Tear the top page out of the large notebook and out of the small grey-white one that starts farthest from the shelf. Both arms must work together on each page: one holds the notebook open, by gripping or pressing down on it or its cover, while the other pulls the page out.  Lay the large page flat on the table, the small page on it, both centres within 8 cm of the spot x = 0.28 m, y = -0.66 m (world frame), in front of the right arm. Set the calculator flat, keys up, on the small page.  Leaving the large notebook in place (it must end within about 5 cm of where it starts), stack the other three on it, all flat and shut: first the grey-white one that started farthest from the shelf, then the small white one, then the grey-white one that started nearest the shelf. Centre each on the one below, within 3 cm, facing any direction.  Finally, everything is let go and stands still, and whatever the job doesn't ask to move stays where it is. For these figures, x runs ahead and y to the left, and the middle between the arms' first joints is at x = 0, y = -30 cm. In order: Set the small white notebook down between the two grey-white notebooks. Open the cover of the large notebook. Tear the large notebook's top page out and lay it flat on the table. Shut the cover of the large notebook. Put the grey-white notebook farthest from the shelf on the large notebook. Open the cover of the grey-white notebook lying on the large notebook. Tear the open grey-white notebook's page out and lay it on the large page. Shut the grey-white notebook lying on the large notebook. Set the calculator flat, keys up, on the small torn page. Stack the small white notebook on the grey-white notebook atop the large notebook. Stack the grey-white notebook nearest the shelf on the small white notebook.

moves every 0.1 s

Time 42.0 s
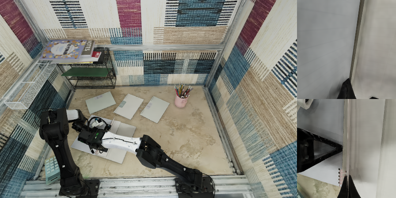C551 R420712335475592531591533474002 L419725345573563474563423490000

R505459505506501502498 L485523504504505511500
R507466504506501501499 L485523503504505511500
R512474503505501498498 L485523504504505511500
R512475503505501498498 L485523504504504511500
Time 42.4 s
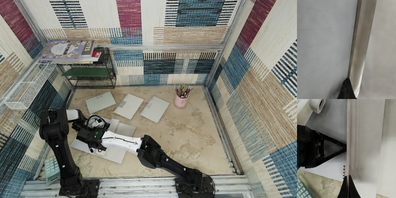C551 R420708336473591533590536475002 L419725345573563474563423490000

R511476502504501499498 L484523504504504511500
R508481502503501499498 L485523504504505511500
R506491501 L485523503504505511500
R505503500 L485523503504505511500
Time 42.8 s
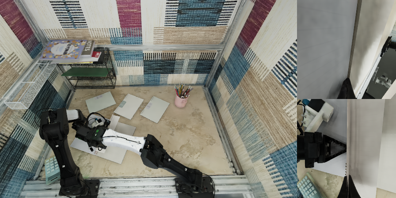C551 R422701336473589536589537475002 L419725345573563474563423490000

R502508499 L485523504504505511500
R500507499 L485523504504505511500
R499506499 L485523504504505511500
R499506499 L485523504504505511500
R499506499 L485523504504505511500
R499506500 L485523504504505511500
R499506500 L484523504504505511500
R499506500 L485523504504505511500
R499506500 L485523504504505511500
R499505500 L485523504504505511500
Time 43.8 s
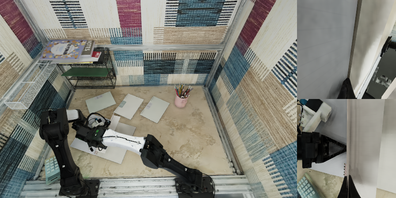C551 R422701336474590536590536475002 L419725345573563474563423490000

R499505500 L485523504504505511500
R499503500 L484523504504505511500
L484523504504505511500
L485523504504505511500
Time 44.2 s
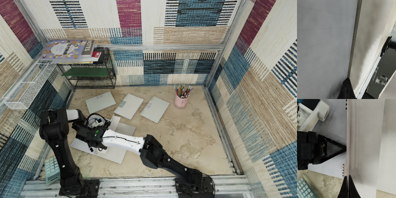C551 R422702336475590536590535475002 L419725345573563474563423491000

L485523504504505511500
R513497500499500500498 L488516502505505509500
R528494499499500498499 L492509499506505506500
R542488499499501497498 L495503497507505503500
R528472502 L495503497507505503500
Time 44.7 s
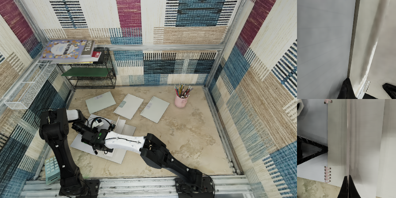C551 R432709333484593533593525475002 L419725345574562474562422489000

R525463507501501506498 L499503498506504504500
R530467508501502505499 L502502499505504504500
R543477505500502501498 L506502499504503504500
R533481504 L506502500504503504500
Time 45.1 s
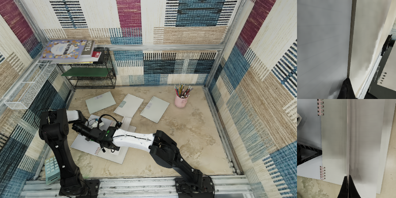C551 R442704334484593534593525474002 L420725344574562474561422487000

R532481504500501502499 L508502500503503504500
R533481503500501502499 L509501501504502504500
R544482502499501501499 L510501502504502504500
R533481504 L508501503504501504500
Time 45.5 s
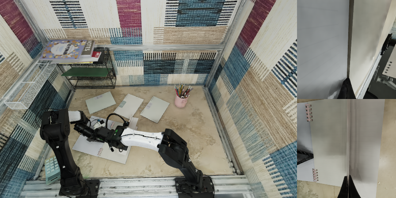C551 R454703334487593533594523473002 L423725343573562473561422487000

R532482504500501502499 L508500505504501503500
R535485502500501501499 L508500505505501503500
R545488500 L511499505505501502500
R535487501 L509499505506501502500
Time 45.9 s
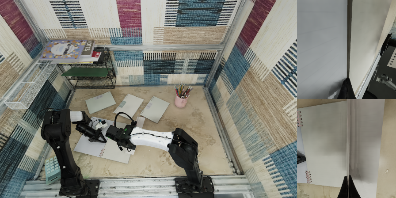C551 R465701335489594532594521472002 L426725342573562472561422487000

R534486502500501501499 L505500506506500503500
R535488502 L502500507506500503500
R546492500499500499499 L500499508506500503500
R536490500 L500500508505501503500
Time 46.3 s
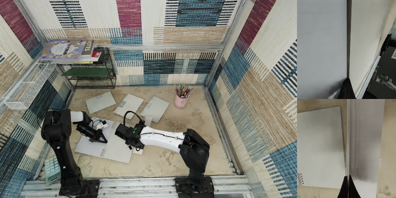C551 R476700335491594532594519471002 L427725342574562472561422488000

R534489500499500500499 L498490509506501503500
R538492499499500500499 L495481510507500503500
R548495498498501498499 L492473511507500503500
R538494499 L492472511507500502500
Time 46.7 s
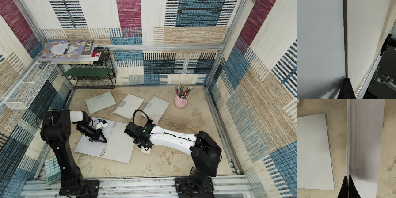C551 R488699336493595532594517470002 L426723343573563473562423486000

R536493498499500499499 L488467518508496500514
R540496496 L483464523508493498510
R549499496498500497498 L478460528509489496507
R538496497 L484464523509491496500
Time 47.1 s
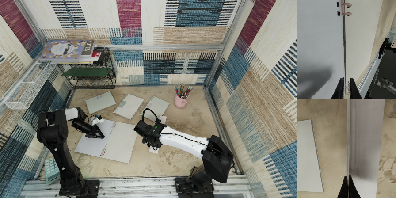C551 R499699336495595531594515469002 L421717348574564480563423487012

R536497496 L485464524509491495509
R540500495498499498499 L485465527509491494509
R549501495498500497499 L480463534511490494505
R536498496 L483470527509491494500
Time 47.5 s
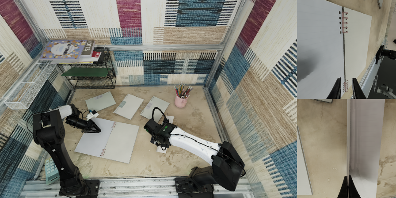C551 R511700336497595531594513468002 L415711356577563492562422487020

R536500494498499498499 L483475526508491494511
R539502493497499497499 L483480527507491493511
R548504493497500496499 L478480534508489492506
R536502493498499497499 L482482528507491493500
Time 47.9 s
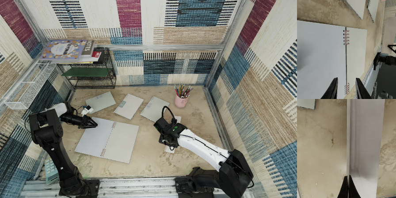C551 R523700336501595530594510467002 L408707364580560502559421488031

R535503492498498497499 L482483527507491493510
R538505492497498497499 L481484529507491493510
R547507492497499497499 L476485536509489493505
R534504492498498498499 L480486529508490494500
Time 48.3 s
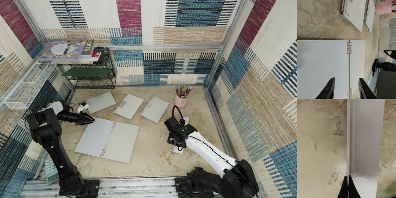C551 R535702336504596529593506465002 L402706371582556512557419489040

R532506492498497497499 L480487529508490493511
R533508492497497497499 L478488532509489493511
R542511493497498496498 L473490540510487493505
R530507494499498498499 L478490531508489494500
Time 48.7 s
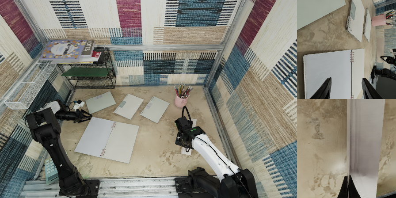C551 R547705335509596525593501463002 L396707379583551522554416490051

R509509498500496500499 L477492533510487493500
R493511501501495501499 L477493534511487493500
R488514502501497502498 L475494536512486493500
R487516502 L480492529510490495500
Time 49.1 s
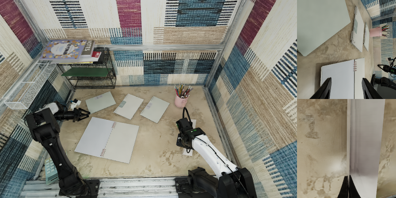C551 R547709335509596525595499468002 L390709385583545533550414492051

R488515503 L487488521509493496500
R488514504502502502499 L493486515507496498500
R492509503502503502499 L494486512507497498500
R494507503503503502499 L495487510506498498500
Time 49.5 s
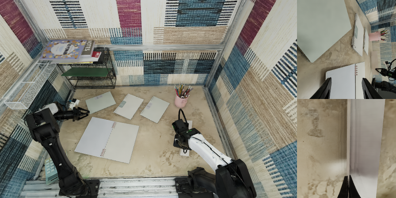C551 R543713336508597524595500469002 L389709388582543537549413492051

R496506502503503501499 L496487508506498498500
R496507501502503501499 L496488507505498499500
R496508501501503500499 L496491505504499500500
R497507501502503500499 L497492503
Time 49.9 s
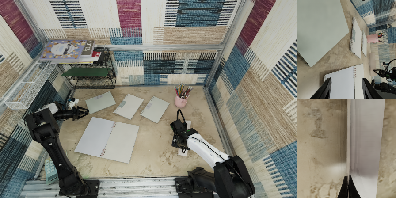C551 R542715336507597525595501469002 L388708389582541540548413490051

R497508501502503500499 L498493502
R499505500502503500499 L499496501
R501503500502503500514 L500497500
R502501499502503500513 L500497499
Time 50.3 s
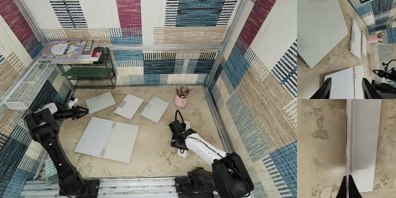C551 R540716337507596525595501469010 L387707390582540541548413489051

R503500498501503500510 L500498499
R503500498 L500498499
R503500498 L500498499
R503500497 L500498499
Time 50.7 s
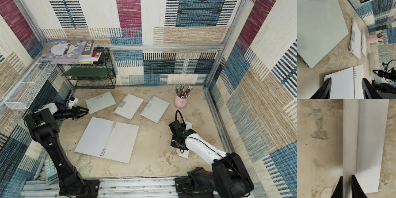C551 R540717337508596526595501468015 L388707390582540540548413489051

R502500498501501500515 L500498499
R501499499501501500515 L500498500
R501499500501500500508 L500498500
L500498500
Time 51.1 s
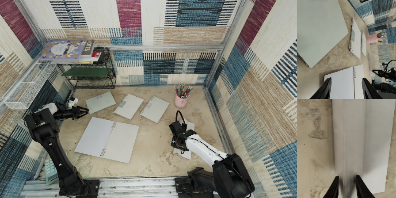C551 R541717337508596526594501467029 L388707390582540540548413489051

hold
hold
R500500500500500500515
R500500501500500500515
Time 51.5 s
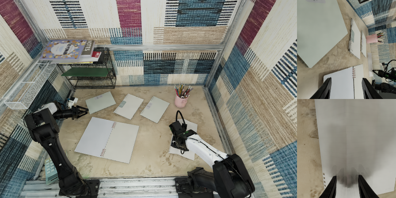C551 R541717337508596526594501467041 L388706390582540541548413488051

R500500501500500500508
hold
hold
hold
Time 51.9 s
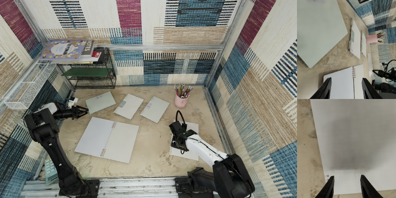C551 R541717337508596526594501467044 L388706390582540541548413488051

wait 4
R500485500500500500510 L500512493499498500500
R500470500500500500511 L500523486499496500500
R499466501500500500506 L500525485499495500500
R500474500 L497530485500494501500
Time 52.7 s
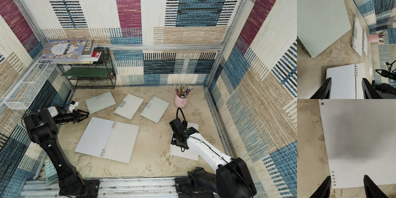C551 R540709338507596529594503467055 L389712385581540542548412492051

R502489495 L496533486502493502500
R503498492496500498500 L498528489501495502500
R502497495 L499521495501496503500
R501496498 L500514502501498504500
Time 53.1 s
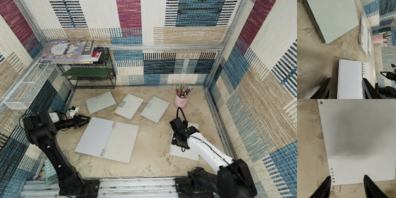C551 R541709337508596526594501466055 L389719380579541546549413494051

R500496499 L503514500499499503500
R500496500 L508513498498499503500
R500497501 L514513496498499502500
L518513495497499502500
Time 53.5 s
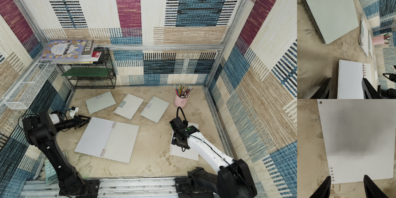C551 R541708337508596526594501466055 L389719380577541549550414493051

L522513495496500501500
L518501497497500501500
L513489498498500500500
L509476499
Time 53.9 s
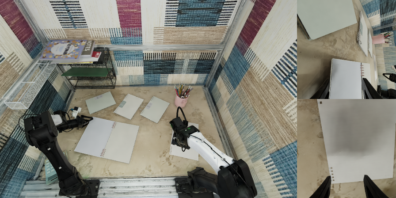C551 R541708337508596526594501466055 L394717379577542548551414493051

L510466500500500498500
L515462498499500498506
L520462496498501497506
L523463494497500497500
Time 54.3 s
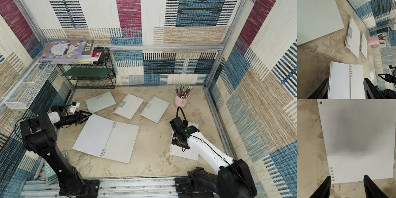C551 R541708337508596526594501466055 L397703380577541549552415490056

L528467492496500497506
L531470491495500497506
L531473492495500497500
L532477493495499497506
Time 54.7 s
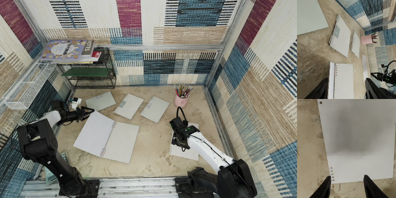C551 R541708337508596526594501466055 L406690378578541548551415490063

L533480493495499497506
L534481494496498498500
L536483495496498499506
L538486495497498499506
